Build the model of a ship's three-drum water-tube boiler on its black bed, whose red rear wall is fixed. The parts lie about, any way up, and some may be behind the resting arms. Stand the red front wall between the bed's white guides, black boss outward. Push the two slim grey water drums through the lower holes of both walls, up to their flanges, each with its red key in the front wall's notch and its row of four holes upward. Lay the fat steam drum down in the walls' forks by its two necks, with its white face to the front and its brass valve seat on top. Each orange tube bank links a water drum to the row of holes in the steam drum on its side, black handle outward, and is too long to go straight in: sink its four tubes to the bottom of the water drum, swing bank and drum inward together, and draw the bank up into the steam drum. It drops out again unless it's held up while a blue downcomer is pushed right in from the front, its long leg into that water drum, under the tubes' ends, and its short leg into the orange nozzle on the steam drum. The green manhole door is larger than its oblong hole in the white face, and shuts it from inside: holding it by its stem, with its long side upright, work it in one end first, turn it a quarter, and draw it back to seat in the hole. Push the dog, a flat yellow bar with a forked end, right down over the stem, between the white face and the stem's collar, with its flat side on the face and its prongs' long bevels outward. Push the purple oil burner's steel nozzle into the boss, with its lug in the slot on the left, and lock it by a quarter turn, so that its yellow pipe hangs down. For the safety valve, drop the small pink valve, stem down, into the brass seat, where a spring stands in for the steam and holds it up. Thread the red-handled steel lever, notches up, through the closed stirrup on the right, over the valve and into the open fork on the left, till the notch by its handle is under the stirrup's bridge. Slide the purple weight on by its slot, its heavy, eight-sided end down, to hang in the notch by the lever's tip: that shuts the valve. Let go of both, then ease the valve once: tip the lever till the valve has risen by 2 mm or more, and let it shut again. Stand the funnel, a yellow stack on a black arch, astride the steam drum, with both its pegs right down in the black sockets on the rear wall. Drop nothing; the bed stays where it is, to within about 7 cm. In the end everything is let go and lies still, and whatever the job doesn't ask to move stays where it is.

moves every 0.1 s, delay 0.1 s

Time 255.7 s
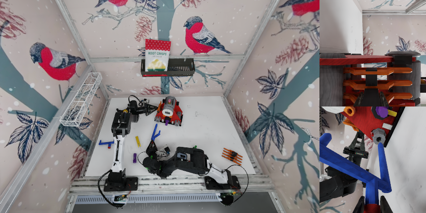C551 R482710345496508600525596493018 L491703413599503516503400501017

L501497497506502499490
L501493498506502500490
L501493498506502500490
L501493498506502500490
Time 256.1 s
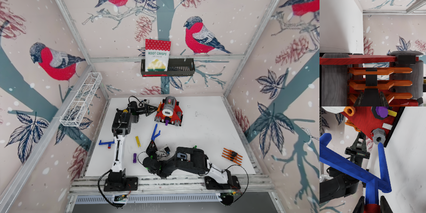C551 R482710345496508600525596493018 L491704413599502516502400501017

L501493498506502500490
L501493498506502500490
L501493498506502500490
L501493498506502500490
L501493498506502500490
L501493498506502500490
L501493498505502500490
L501493498505502499490
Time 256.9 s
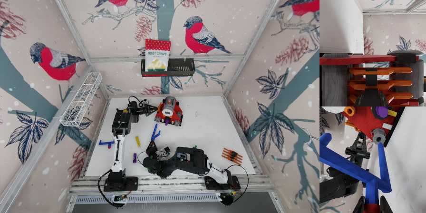C551 R482710345496508600525596493018 L491704413599502515502400500017

L501493498505502499490
L501493498505502499490
L501493499505502500490
L501493499505502500490
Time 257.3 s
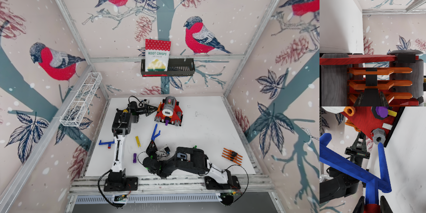C551 R482710345496508600525596493018 L491704413599502515502400500017

L500493499505502500490
L501493499504502500490
L501493499504502500490
L501493499504502500490
L501493499504502500490
L501493499504502500490
L500493499504502500490
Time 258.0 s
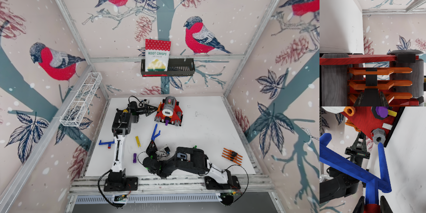C551 R482710345496508600525596493018 L491704413599502515502400499017

L500493499504502500490
L500494499503501499490
L500495500
L501495500
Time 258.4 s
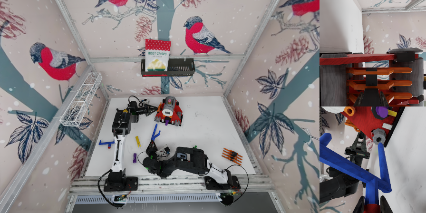C551 R482710345496508600525596493018 L491704413599502514502400498017

L501495500
L500496500
L500496500
L501496500502500501490
L501496499
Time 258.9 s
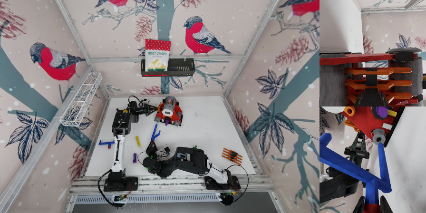C551 R482710345496508600525596493018 L491704412599502514502400497017

L501495499502500502490
L502493499503500503490
L502492498503500503490
L502492498503500504490
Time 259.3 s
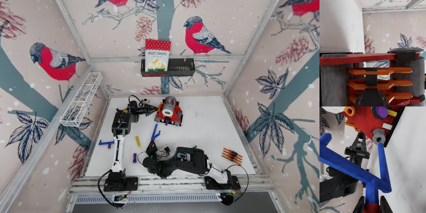C551 R482710345496508600525596493018 L491704412599503514503400497017

L502492498503500504490
L502493498503500504490
L502492498502500504490
L503492498502500504490
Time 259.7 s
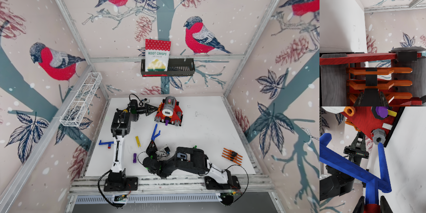C551 R482710345496508600525596493018 L492704412599506513507400495017

L503493498502500504490
L503493498502499504490
L503492498503499504490
L503492498502499504490
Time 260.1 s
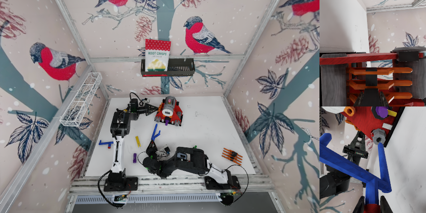C551 R482710345496508600525596493018 L492704412599510514510401494017

L503493498502500505490
L504493498502500505490
L504493498502500505490
L504492498503499505490
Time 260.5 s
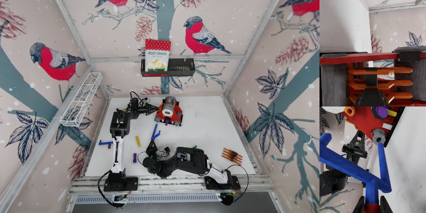C551 R482710345496508600525596493018 L493703412598513514514401493017

L504492498503499506490
L505493498503499506490
L505493498503499507490
L505493498503499507490
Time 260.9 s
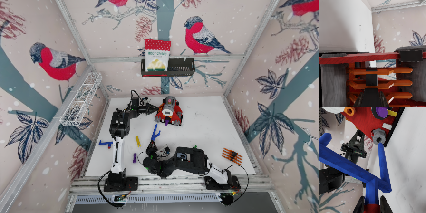C551 R482710345496508600525596493018 L493703412598517514518402491017

L505493498503499508490
L505493498503499508490
L506493498503499509490
L506493498504498509490
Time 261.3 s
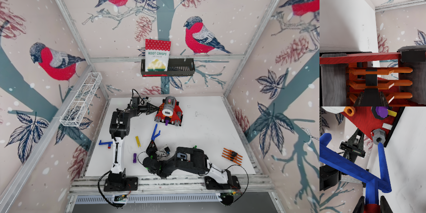C551 R482710345496508600525596493018 L494703411597521514523403490017

L506493498504498510490
L506493498504498510490
L506493498504498511490
L506493498505498512490
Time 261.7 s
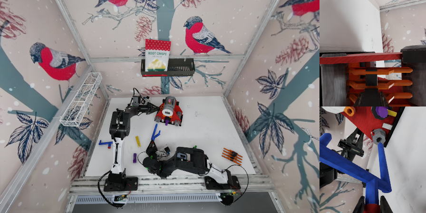C551 R482710345496508600525596493018 L495703411595528515530406488017

L506493499505498513490
L507493499505498514490
L507493499505498513490
L506493499505498512490
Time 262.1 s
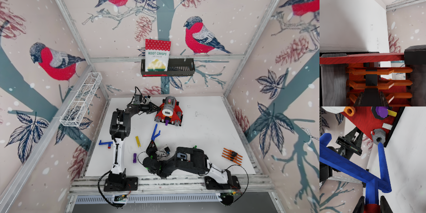C551 R482710345496508600525596493018 L497703411591537516539409486017

L505493499504498509490
L503493500504499506490
L502493500503499505490
L502493500503499504490
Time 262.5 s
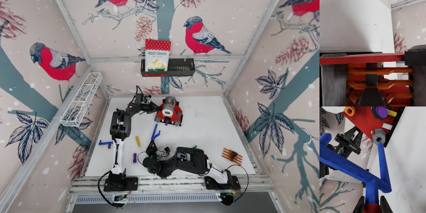C551 R482710345496508600525596493018 L498703410589542517544412484018

L502493500503499503490
L502493500503499503490
L502493500503499503490
L502493500503499503490
L502493500503499503490
L502493500503499503490
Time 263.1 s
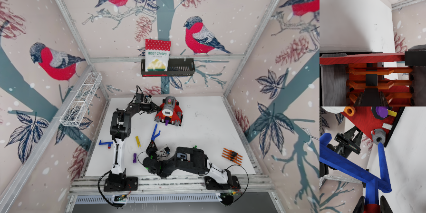C551 R482710345496508600525596493018 L498703410589543517545412484018

L501493500502499503490
L501493501
L500493501
L500493501
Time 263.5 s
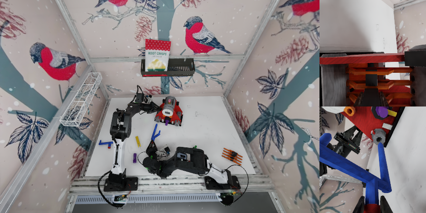C551 R482710345496508600525596493018 L498703410588545518548414483018

L500493501
L500493501
L500493501
L500493501
L500493501
L500493501
L500493501
L500493500
L501493500
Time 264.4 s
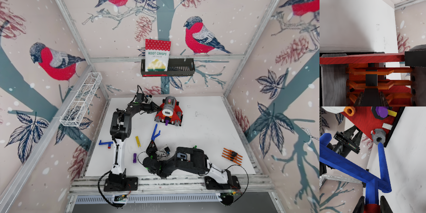C551 R482710345496508600525596493018 L498703410587546518548414483018

L501494500
L501493500
L501493500
L501494500
L501493500
L501493500
L501494500
L501494500
L501494500
L501493500
L501494500
L501494500
L501494500
L501493500
L501494500
L501494500
L501494500
L501494500
L501493500
L501494500
L501494500
L501494500
L501494500
L501494500
L501494501
L501494501
L501494500
L501494501
L501494501
L501494501
L501494501
L501494501
L501494501
L501494501
L501495501
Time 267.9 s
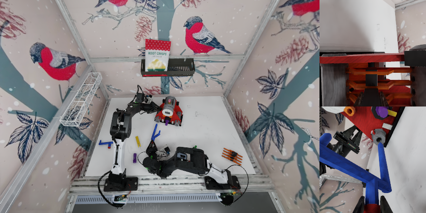C551 R482710345496508600525596493018 L498702410587546518549414483017

L501495501
L501495500
L501495500
L501495500
L501495500
L501495500
L501495500
L501495500
L501493501
L501491501
L501490501502501498490
L502487501502501498490
L502485501503501498490
L502484502503501498490
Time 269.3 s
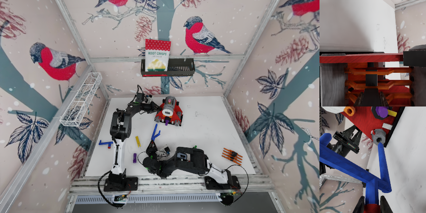C551 R482711345496508600525596493018 L498702410587546518549414484017

L502484502503502498490
L502484502503502498490
L502484502504502498490
L502484503505502498490
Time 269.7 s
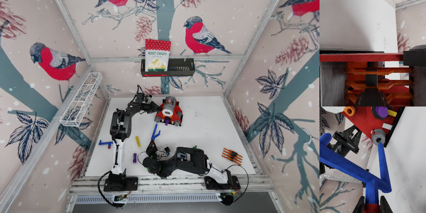C551 R482711345496508600525596493018 L498702410587547518549414486017

L502484503505502498490
L502484503504502498490
L502484503505502498490
L502484503505502498490
L504486503505502497490
L506488503505502497490
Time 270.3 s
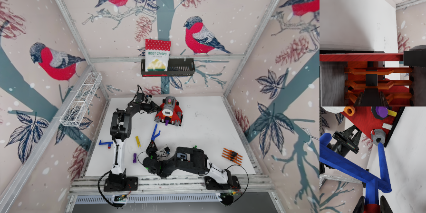C551 R482711345496508600525596493018 L498702410586547518549414486017

L506488503505502497490
L506488504505502497490
L504488504505502497490
L504487504505501497490
L504487504505501497490
L505488504505502497490
L504488504505502497490
L504488504505502497490
L505489504505501497490
L507490504505502497490
L507490504505502497490
L506490504505501497490
L506490504505501497490
L506490504505501497490
L506490504505502498490
L506490504506502498490
L506490504505502497490
L506490504505502497490
L507491504505502498490
L508492503505502498490
L507492503505502497490
L507492503505502497490
L507492503505502497490
L507492503505502498490
L507492503505502498490
L507492503505502498490
L507492503505502497490
L507492503505502498490
L505493503505501498490
L502495503505501498490
L500496503505501498490
L498497502504501498490
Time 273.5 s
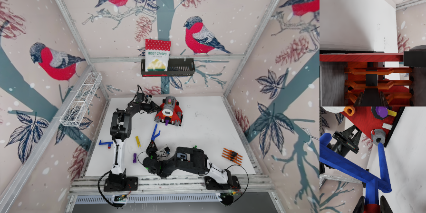C551 R482711345496508600525596493018 L498702410586547518549414486017

L498497502504501498490
L499497502504501498490
L500497501504501498490
L500497501504501498490
L499496501504501498490
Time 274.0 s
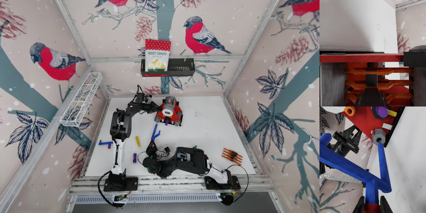C551 R482711345496508600525596493018 L498702410587546518549414486017

L499496501503501499490
L499496501503501499490
L499496501503501499490
L499496501503501499490
L499496501503501499490
L499496501503501499490
L499496500503501499490
L500497500503501499490
L501497500503502499490
L501497500503502499490
L501496500503502499490
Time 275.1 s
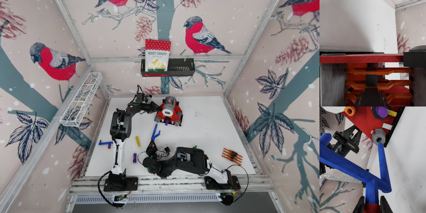C551 R482711345496508600525596493018 L498702410587546519549414485017

L501497500503502499490
L501497500503502499490
L501497500503502499490
L501497500503502499490
L501497500503502499490
L501496500503502499490
L501497500502501499490
L501497500502501499490
L501497500502501499490
L501497500502501499490
L501497500502501499490
L501497500
L501497500
L501497500
L501497499
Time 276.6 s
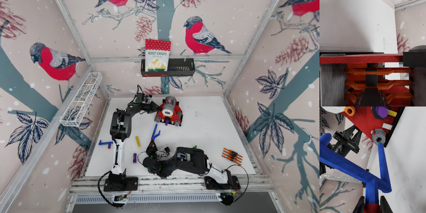C551 R482711345496508600525596493018 L498702410587546519549414484017

L500497500
L500497500
L500497500
L500497499
L501497499
L501497499
L500497499
L500497500
L500497499
L500497499
L500497499
L500497499
L500497499
L500497499
L501497499
L500497499
L500497499
L500497499
L501497499
L501497499
L500497499
L500497499
L500497499
L502498500
L503499501
L503499501
L502499502
L501499502
L501499502
L501499502
L501499502
L501499502
L501499502
L502501503
L503502504
L503502504
L503502504
L503502504
L503502504
L503502504
L503502504
L503502504
L503502504
L503503504
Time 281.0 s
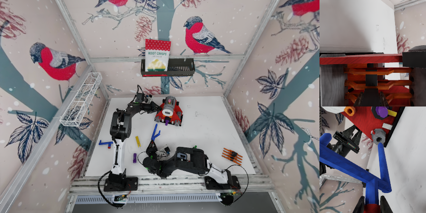C551 R482711345496508600525596493018 L499702410587545519548414484018

L503505503
L502505502
L502506501
L502506501
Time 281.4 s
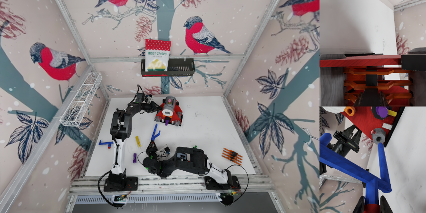C551 R482711345496508600525596493018 L499702411587545519548414484018

L501506501
L502506501
L502506501
L501506501
L501506501
L501506501
L501506501499499501490
L501506501498499501490
L500506501497498501490
L500506501497498501490
L500507501497498501490
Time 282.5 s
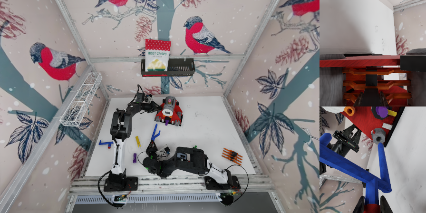C551 R482711345496508600525596493018 L499701411587545519548413485018

L500507501498499502490
L500507501498499502490
L500508501
L499509501
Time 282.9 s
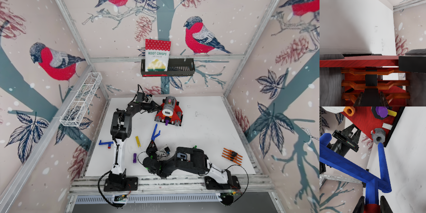C551 R482711345496508600525596493018 L499701411587545519548413485018

L498509500
L498509500
L498508500
L499507499499499501490
L499505499
L499504498500500501490
L499505498
L499505498
L499505498
L499505498
L499505498
L499505498
L499505498
L499505498
L495504499502500501514
L492504499503501501500
L493503498
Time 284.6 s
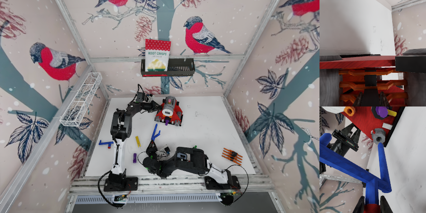C551 R482711345496508600525596493018 L500699412589542519545413479024

L490512494493497504491
L490516492488495504491
L490516493487495504494
L491515492487495504500
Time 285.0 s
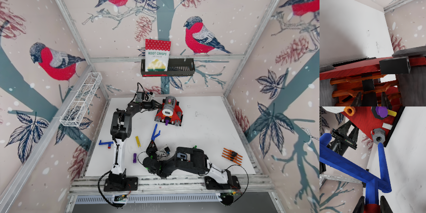C551 R482711345496508600525596493018 L501697413590539520543415471022

L491515492487495504500
L491515492487495504500
L491515492487495504500
L492515492487495504500
L492515492487495504500
L492515492487495504500
L492515492487495504500
L492515492487495504500
L492514492487495504500
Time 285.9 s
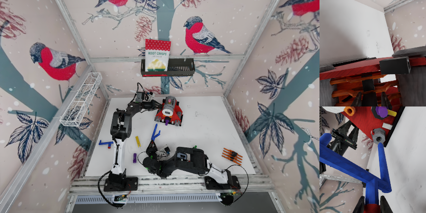C551 R482711345496508600525596493018 L501697413590539520544415471022

L492515492488496503500
L493516492489497503500
L494515492490498503500
L495516492490498503500
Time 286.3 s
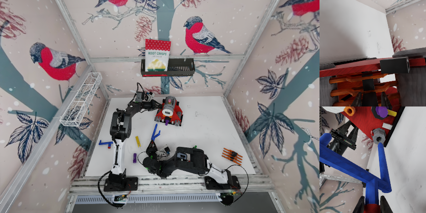C551 R482711345496508600525596493018 L500697413589540522545415474022

L495516492490498503500
L495516492490498503500
L494516492490498503500
L494516492490498503500
L495515492491499502500
L496515492491499502500
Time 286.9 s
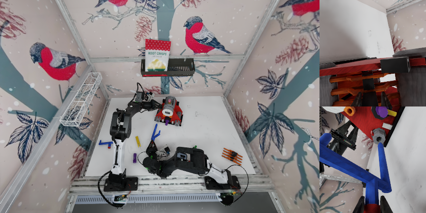C551 R482711345496508600525596493018 L500697413589541522545415475022

L496515492491499502500
L497516492491499502500
L496515492491499502500
L497515492491499502500
L497514492491499502500
L497514492491499502500
L497514492491499502500
L496514492491499502500
L496514492491499502500
L496514492491499502500
L497514492491499502500
L497514492491499502500
L497513493492499502500
L497513494493499502500
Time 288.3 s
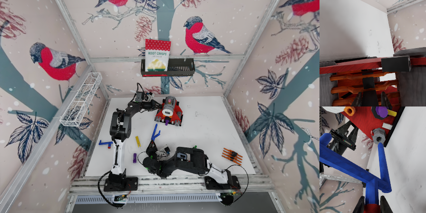C551 R482711345496508600525596493018 L500697412589541521546414476022

L497513494493499502500
L497513494493499502500
L497513494493499502500
L497513495494499502500
L497513495494499502500
L497513495494499502500
L497513495494499502500
L497513495494499502500
L497512496494500502500
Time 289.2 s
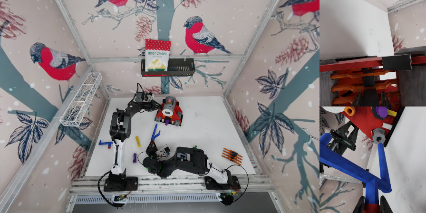C551 R482711345496508600525596493018 L500697411588542521546414478022

L497511497495500501500
L498510498496500501500
L499509498496500501500
L499510497496500501500
L499510498496500501500
L499510498496500501500
L499509498496500501500
L499508497496500501500
L500507497496500501500
L500506497496500501500
L500505497496499501500
L500505498496499501500
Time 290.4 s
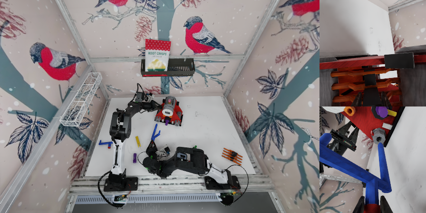C551 R482711345496508600525596493018 L500698411588542520546414479022

L499505498496499501500
L499507498497500502500
L499507498497500502500
L499507498497500502500
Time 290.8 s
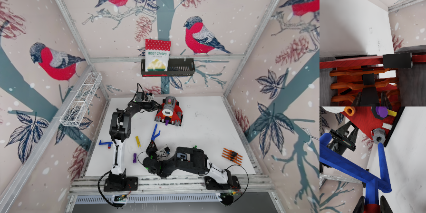C551 R482711345496508600525596493018 L500697411588542520546414479022

L499507499
L499506500
L499506500
L499506500
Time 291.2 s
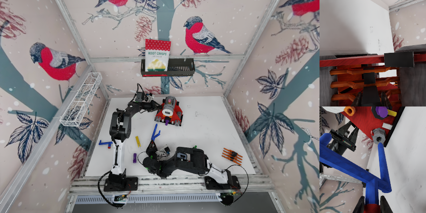C551 R482711345496508600525596493018 L500698410588543519546413481022

L499506500
L499505500
L499505500
L499506500
L499506500
L499505500
L499505500
L499506500
L499505500
L499506500
L499506500
L499506500
L499506500
L499506500
L499505501
L499504501
L499504502
L500502502
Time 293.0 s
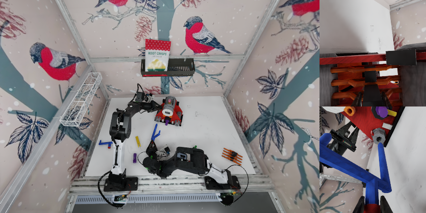C551 R482711345496508600525596493018 L500698410588543519547414481022

L501501502
L501500502
L501499502
L501499503
L500499503
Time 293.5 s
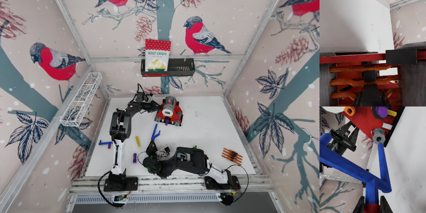C551 R482711345496508600525596493018 L500698409588544518547414482022

L500499503
L499499504
L499499504
L499499503
L499499503
L499499504
L499499504
L499499503
L499499503
L499499503
L499499503
L499499504
L500499503
L500499503
hold
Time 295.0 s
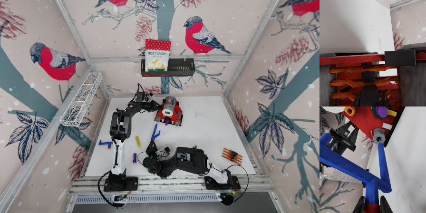C551 R482711345496508600525596493018 L500698410588544518547414481022

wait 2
L500501503499499500500
L500503504497498500500
L501504504496498500500
L501506505496498500500
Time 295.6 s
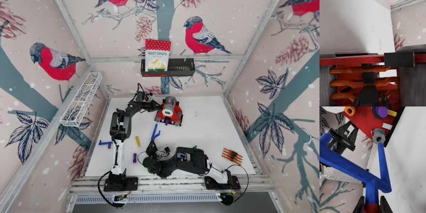C551 R482711345496508600525596493018 L500697410587545519548414482022

L502506504497499499500
L502506504
L502506504
L502506504
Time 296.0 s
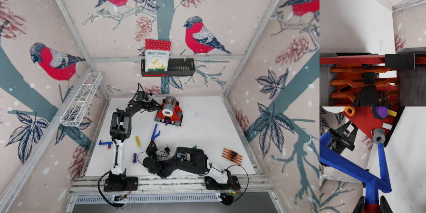C551 R482711345496508600525596493018 L500697410587546519549414485022

L502506504
L502506504
L502506504
L502506503
L502506502
